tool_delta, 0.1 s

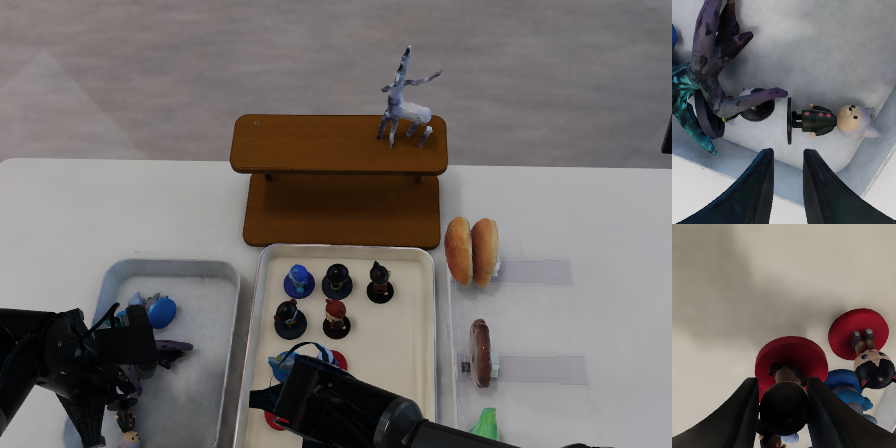R -48 786 237, 0 96 27, -100 -1 3, 24. L -305 761 249, -2 99 12, 30 12 -94, 15. Camera 866, -4 85 53, 100 4 0

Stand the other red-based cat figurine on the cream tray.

R502496508502501500476 L499500501500500500499
